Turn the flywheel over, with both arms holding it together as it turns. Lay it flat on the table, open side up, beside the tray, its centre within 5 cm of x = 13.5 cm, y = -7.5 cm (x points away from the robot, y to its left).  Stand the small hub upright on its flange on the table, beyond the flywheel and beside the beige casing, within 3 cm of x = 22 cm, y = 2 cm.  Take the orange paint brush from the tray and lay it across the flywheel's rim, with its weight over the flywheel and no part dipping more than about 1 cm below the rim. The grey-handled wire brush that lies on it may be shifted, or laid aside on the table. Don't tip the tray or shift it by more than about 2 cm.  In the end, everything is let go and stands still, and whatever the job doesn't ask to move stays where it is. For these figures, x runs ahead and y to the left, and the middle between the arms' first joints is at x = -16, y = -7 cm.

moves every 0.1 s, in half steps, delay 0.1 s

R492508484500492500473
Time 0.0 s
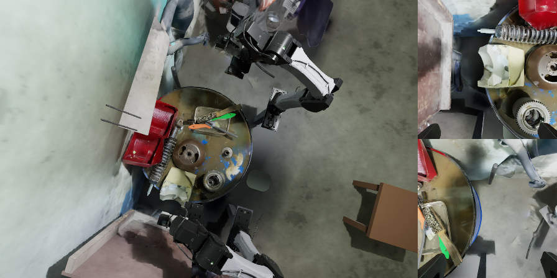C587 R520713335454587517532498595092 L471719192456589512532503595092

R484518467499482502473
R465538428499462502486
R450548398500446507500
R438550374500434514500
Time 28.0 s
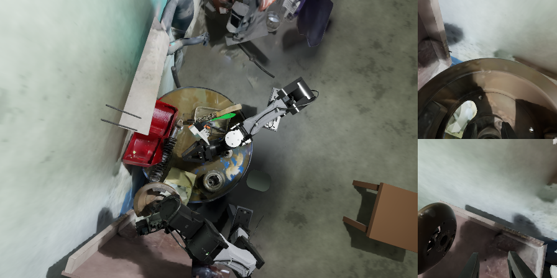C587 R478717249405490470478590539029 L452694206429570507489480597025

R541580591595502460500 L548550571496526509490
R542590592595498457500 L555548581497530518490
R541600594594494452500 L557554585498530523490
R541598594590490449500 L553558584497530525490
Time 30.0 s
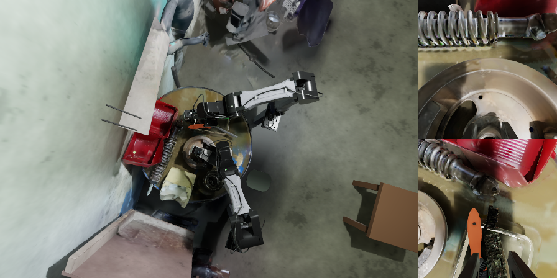C587 R488759288446584494488499599029 L482781252429564528539503592025

R495498504 L499524477498490513490
R496498502 L501530471493488513490
R497498500 L502534470492488511490
R497498500 L502534467490488510490
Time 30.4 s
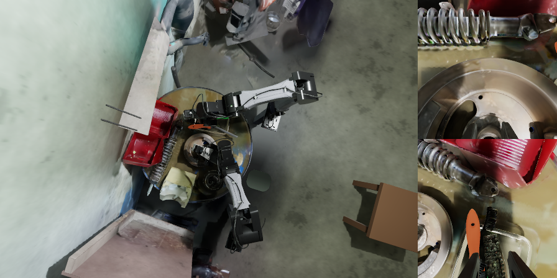C587 R488760288446584495488498599029 L484783254428562530539501592025

R497498500 L497526463490490510490
R497498500 L492516463492490511490
R497498500 L491516461490490510490
R497498500 L492516460490490510490
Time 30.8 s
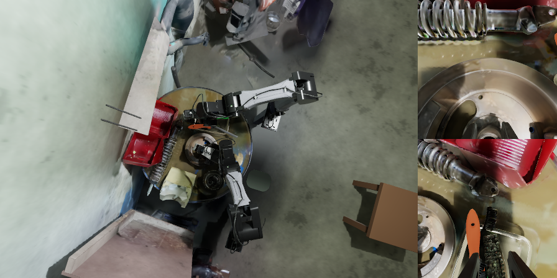C587 R488760288446584495488498599029 L485784255428562531539500592025

R497498500 L492516460489490509490
R497498500 L492516460489490509490
R498498499 L492516463489490509490
L494516467488492506490
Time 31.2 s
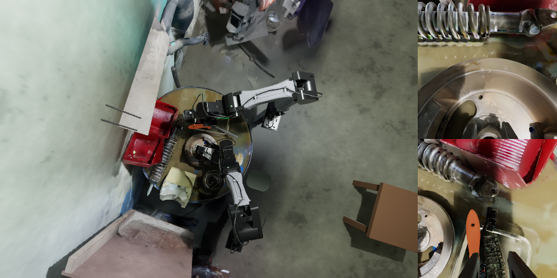C587 R488759288446584495488498599029 L484784254425560530538501593025

L497516473489494502490
L500516480490498500490
L500516483488500499490
L502516484488500499490
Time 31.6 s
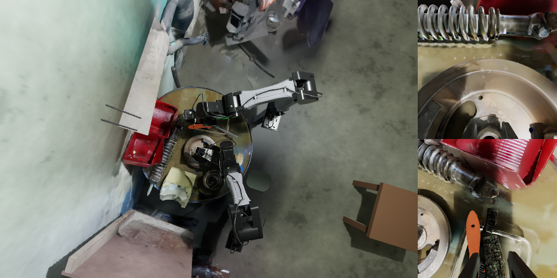C587 R488759288445584495488498599029 L483784252423558527535502594025

L502514487490500497490
L502514487490502497490
L502514487491502499490
L503514490491502499490
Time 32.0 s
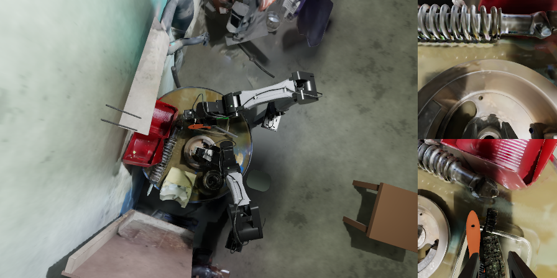C587 R488759288445584495488498599029 L483784252423558526534503594025

L504512491492502497490
L503512492494502498490
L503510492494502498490
L505510493494502498490
L503510492494502498490
L503510492494502498490
L503510492494502498490
L503510492494502498490
L503510492494502498490
L503510492494502498490
L505510493494502498490
L505510493494502498514
L502510494494502498513
L502510494494500498511
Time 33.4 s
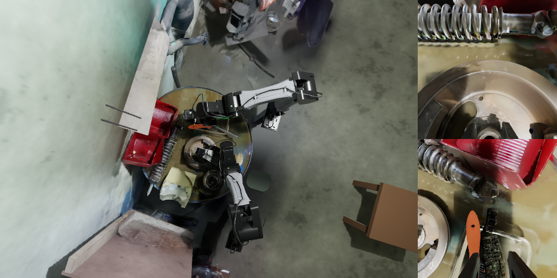C587 R488759288445584495488498599029 L483784251422557525533505594030

L512516501497504490500
L515520503499506487500
L512520504499504487500
L519502501498504489500
L526484499500504490500
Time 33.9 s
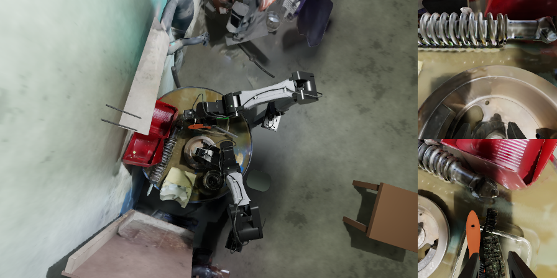C587 R488759288445584495488498599029 L482783250420555524533507594036

L541454495501504488512
L555428492501502488512
L588426497497502476507
L618436503496500465500
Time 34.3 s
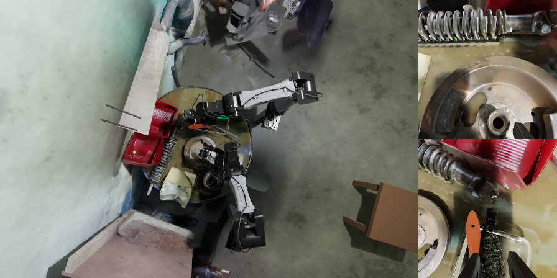C587 R488759288445584495488498599029 L488778248423559523535509593047

L642456498491498454500
L652476483486496448500
L635498469484494454500
L618514462485492462500
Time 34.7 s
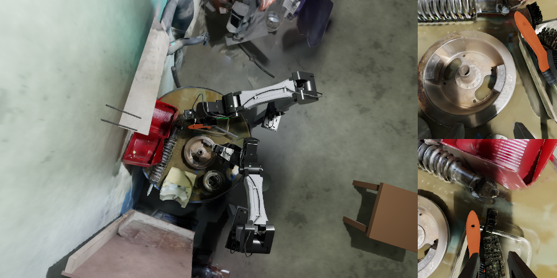C587 R488759288445584495488498599029 L509769252435572526540504592048

L586530463487490473500
L560532471491490481500
L534524487497490488500
L520518497497492490500
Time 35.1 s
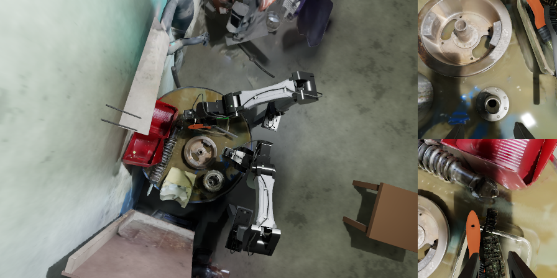C587 R488759288445584495488498599029 L522771247442579521539504592048

L513516499497494493500
L512514501497496493500
L512514501497498493500
L513514502497498493500
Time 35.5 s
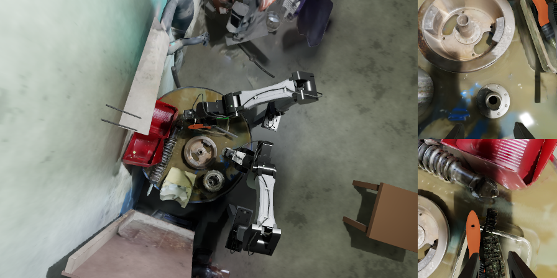C587 R488759288445584495488498599029 L522772246443579520537503593048

L510512503496498495500
L508506503
L505498503
L503496502
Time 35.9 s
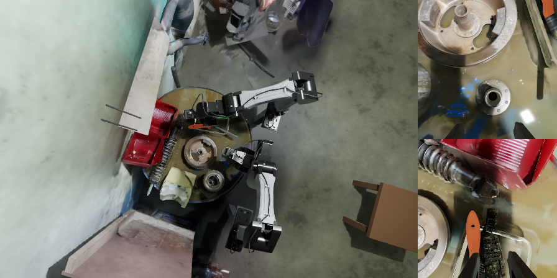C587 R488759288445584495488498599029 L524774246444581518537504593048

hold
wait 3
R487510491 L492510504
R477520481 L487522508
R456538466 L478542514
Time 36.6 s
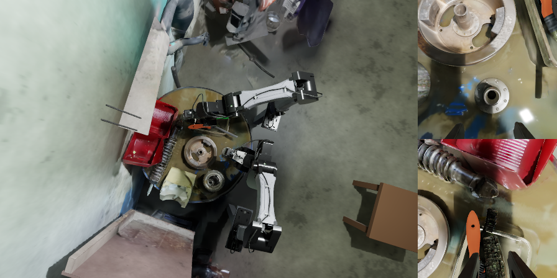C587 R487759288445583495488498599029 L524774247445581518536504593048

R439554451 L472558522
R438546456 L466562520
R440522464500504507500 L465558514
R452496481497506510500 L472546512
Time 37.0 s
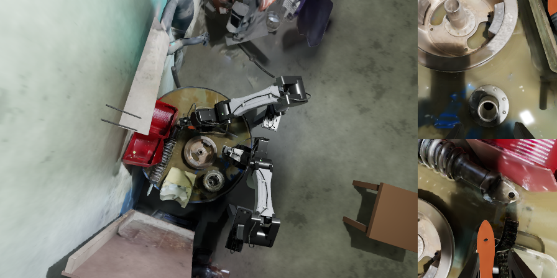C587 R483769281449586494486498599029 L521780249444581517535505593048

R463488490499506509500 L476538510
R472490495500504507500 L483528507
R478494496 L487522501
R481496496 L490518497
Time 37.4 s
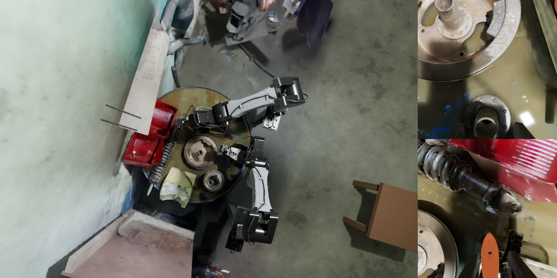C587 R480769280446584495488498599029 L519783250445581518536504593048

R482498494 L491518496
R483498496 L489518495
R491500496 L489518495
R496500499 L491514496
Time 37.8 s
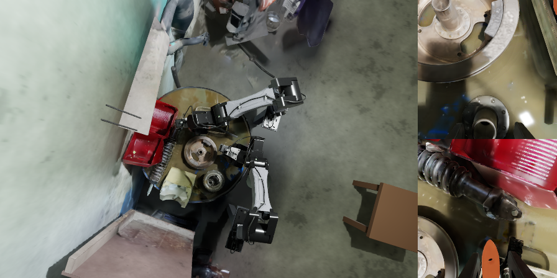C587 R478768280445584495488498599029 L519784250445581518536504593048

L494508498
hold
hold
hold
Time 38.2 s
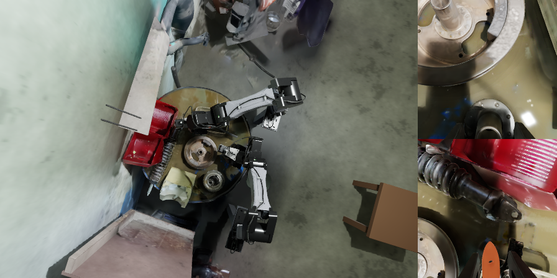C587 R478768280445583495489498599029 L518786250445581518537505593048

hold
hold
L500500497500500500460
L501500498500500500460
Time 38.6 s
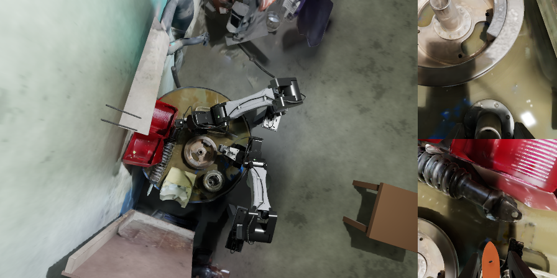C587 R478768280445584495489498599029 L518786250445581518537505593038

L500500500500500500472
L500500500500500500478
L500498500500500500478
L500498500500500500478
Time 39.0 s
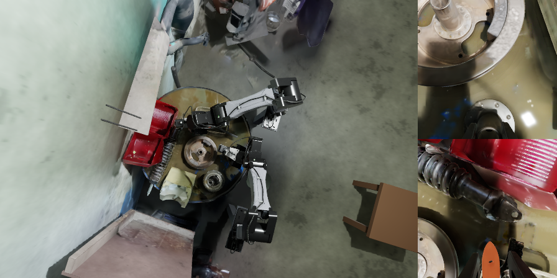C587 R478768280445583495489498599029 L518786250445581518537505593023

R498508499 L500480500
R495518497 L500460500
R493526495 L500418503
R496532495 L500376503
R501534496 L463360500506492499490
R505536496 L425364491509486501490
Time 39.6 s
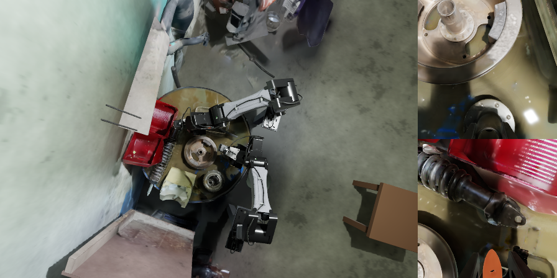C587 R476771279445583495488498599029 L518780250446582516537506593023

R513542499 L378406471503476502490
R519544501 L356444464498474503490
R522542504 L353462468500474503490
R524538505 L353462478503476502490
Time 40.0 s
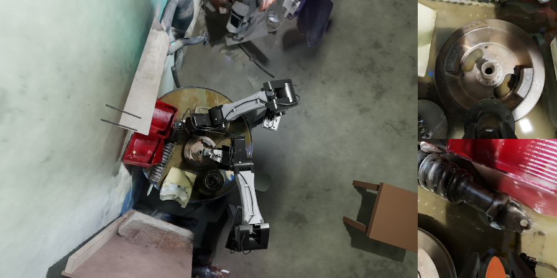C587 R475774278444582495488498599029 L498770245444582508522506597023

R524536505 L355460490507476505490
R524536505 L352464497507476505490
R520530502 L354476498505478506490
R518524503 L356486498505478503490
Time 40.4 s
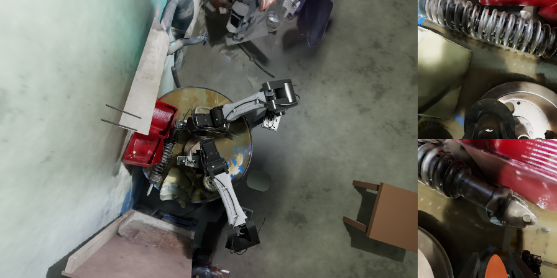C587 R476777278444582495488498599029 L473769238444583497504507600023

R518522503 L401510508507486505490
R519522504502500494500 L442532520508494506490
R519522504502500494500 L481552523508502506490
R521522505500500493500 L497564528508504506490
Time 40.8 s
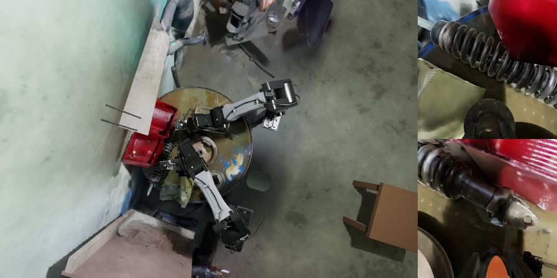C587 R476777278443582495488498599029 L457774234445583490493507599023

R517518504502500494500 L500560524507504507490
R510510503 L498546530509504509490
R504504501 L497526532511504508490
R504504501 L493514530509502509490
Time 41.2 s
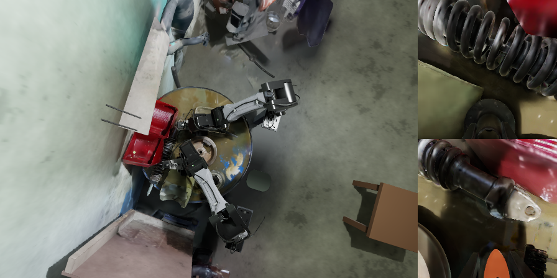C587 R478779279445583495488498599029 L458785234445583490494508599023

R504502501 L495508524508502506490
R503502502 L499506519504502505490
R502502501 L501502516
L502502514
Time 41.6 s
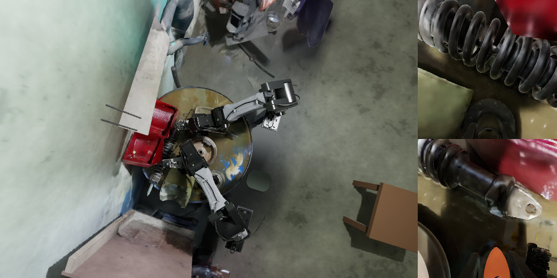C587 R478780279445584495488498599029 L457786236444582492494505600023

L502502514
L502502514
L502502511
L501502508
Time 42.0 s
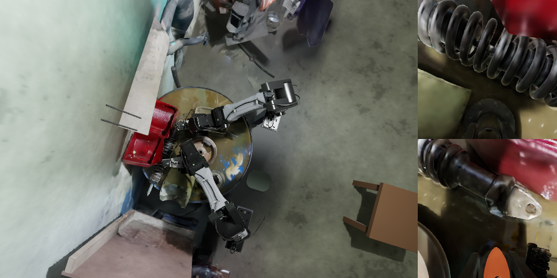C587 R478780279445584495488498599029 L457786237443582493495505600023

L499502504
hold
hold
hold
R500500500500500500471 L500502500501500498514
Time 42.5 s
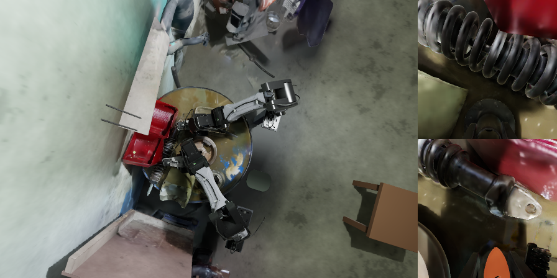C587 R478780279445584495488498599029 L458786237442581493495505600023

R500500500500500500471 L500502500501500498514
R500500500500500500479 L500502500501500498512
R500500500498500499479 L500496500
R500500500498500499479 L500494500
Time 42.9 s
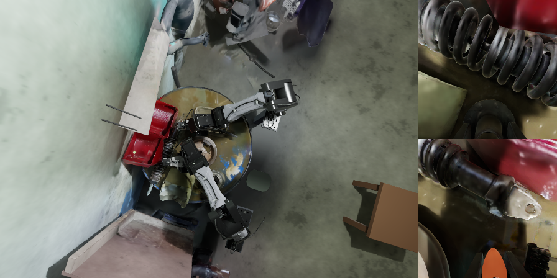C587 R478780279445584495488498599022 L457787237443582493495505600036

L500494500
R496490499498500506490 L507478500
R491480499497500515490 L513462502
R485468497497500525490 L522440501
R481456496497500532490 L529418504
R475444494496500536490 L540378499504502501500
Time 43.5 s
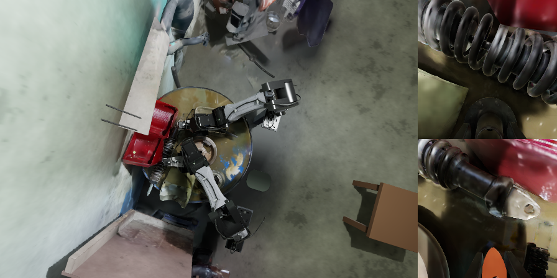C587 R478780279442581495489498599022 L459786237443582492496506600036

R469432492495500541490 L543346491506504502500
R463422490495500545490 L543344447504524498500
R457412489494498550490 L544358404500544493500
R453406486493498554490 L548386367493562490500
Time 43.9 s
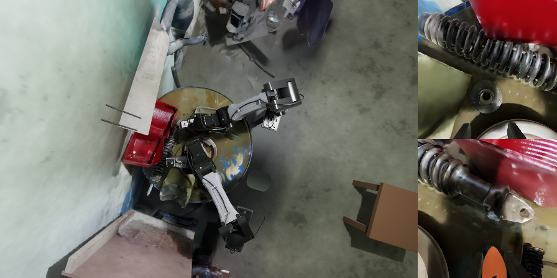C587 R478778279434575495490498599022 L465767237443582501503501600036

R450400487494498557490 L544408352488572486500
R448388487496498551490 L540430371487572488500
R445376488496498544490 L543442395488574486500
R451374475498498516490 L542464427489562487500
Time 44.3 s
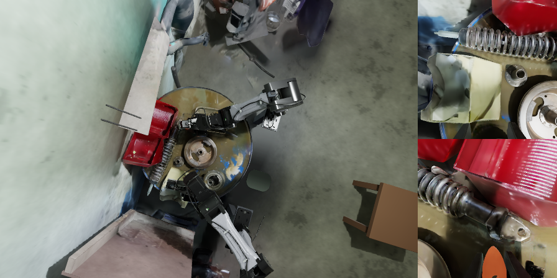C587 R474773278424564494490498599022 L469750216448584515530501595036

R452372461500500493490 L541480446489552487500
R479420423501502464490 L537494470491536491500
R521502402505506435490 L529500484493524493500
R555600406510508414490 L521498491498516496500
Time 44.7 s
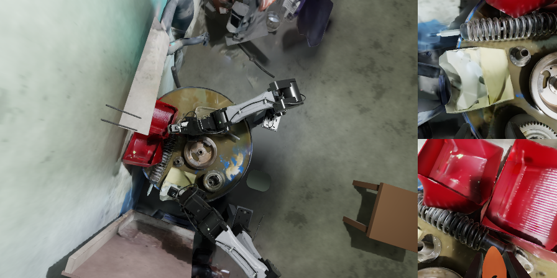C587 R465755269424564492489500599022 L472747209455587522549504587036

R572648426514512404490 L517496490500510497500
R563630477514514426490 L514494490
R543590501508512451490 L513494489
R527548514503508475490 L510494490
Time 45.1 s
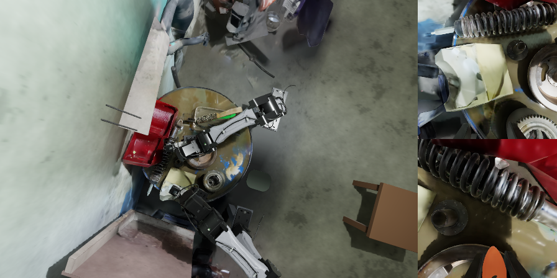C587 R471775254455589498490498599022 L473747209457587523553504585036

R509524509498506489490 L505496493
R499506502495504497490
hold
hold
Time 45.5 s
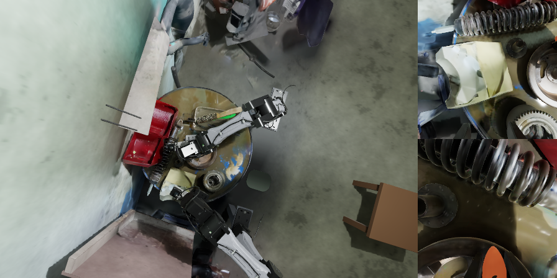C587 R473779255461592500492496600022 L474746208458587524554503584036

hold
hold
hold
hold
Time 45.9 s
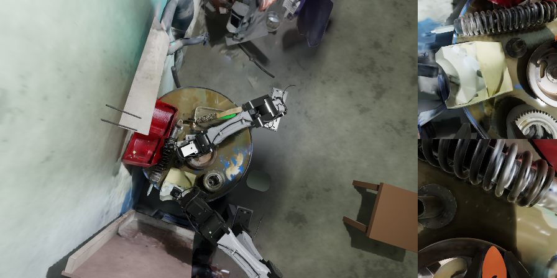C587 R473780256461592500493497600022 L474746208458587524554503584036

hold
hold
hold
hold
hold
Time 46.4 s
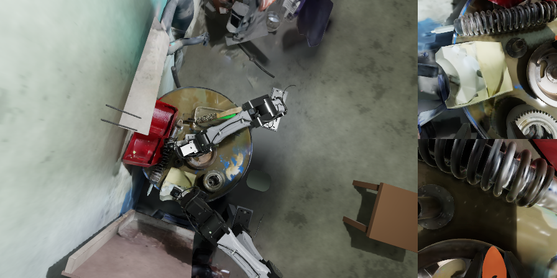C587 R473780256462592500494498600022 L474746208458587524554503584036

R498498499500498500514
R500498500500500500511
R500498500502500501509
hold
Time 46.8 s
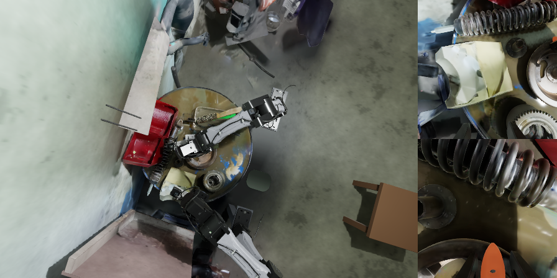C587 R473780256462593499493499600033 L474746208458587524554503584036

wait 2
R503484502
R506470502
R521438508
R535410513
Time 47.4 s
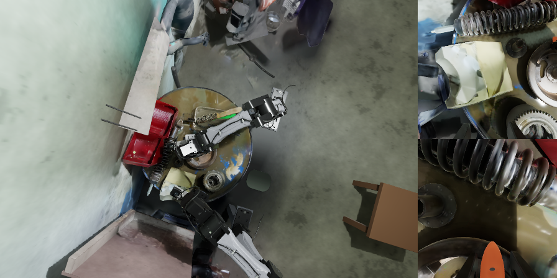C587 R473779256463593499493498600032 L474746208458587524554503584036

R566390528
R585372539497500508500
R605378548499500509500
R618402555
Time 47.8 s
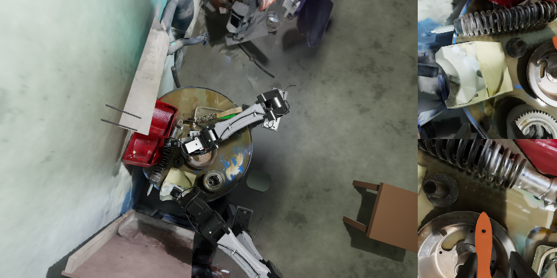C587 R480765259461592498493499600032 L474746208458587524554503584036

R607430550
R596448544
R576464535
R563476528
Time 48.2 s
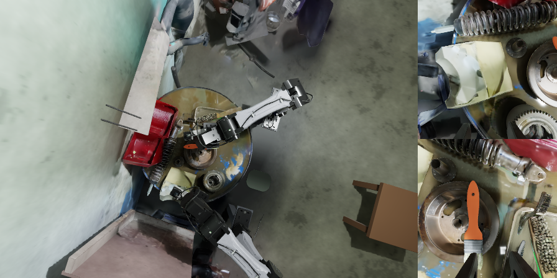C587 R494753266460592497493500600032 L474746208458587524554503584036

R545486520
R532492513
R525496510
R522494511
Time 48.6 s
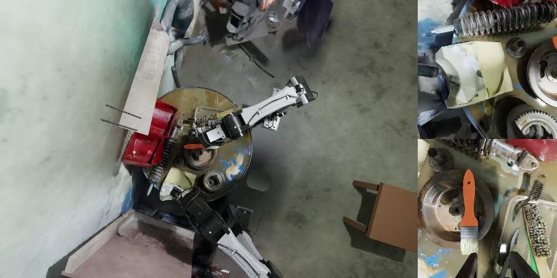C587 R498751268462592498493499600032 L474746208458587524554503584036

R520494510
R519494508
R514492508
R508492506
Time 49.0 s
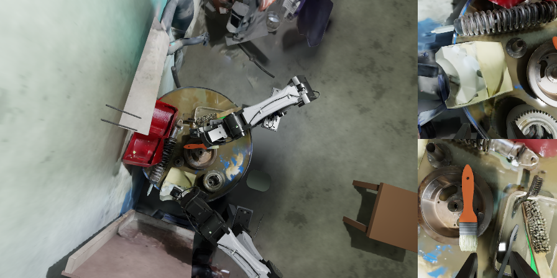C587 R500751268462592498493499600032 L474746208458587524554503584036

R502496504
R500502503
hold
hold
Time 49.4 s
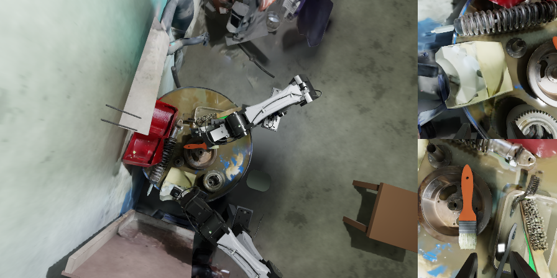C587 R501750269461592499493498600032 L474746208458588524554503584036

hold
hold
hold
hold
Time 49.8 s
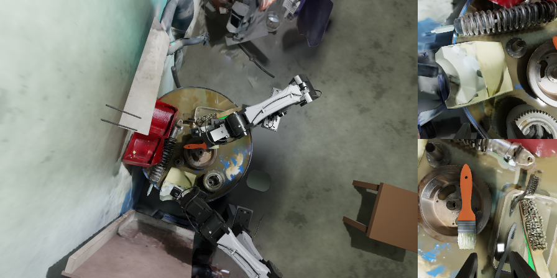C587 R501750269461592499493498600032 L474746208458588524554503584036

hold
hold
hold
hold
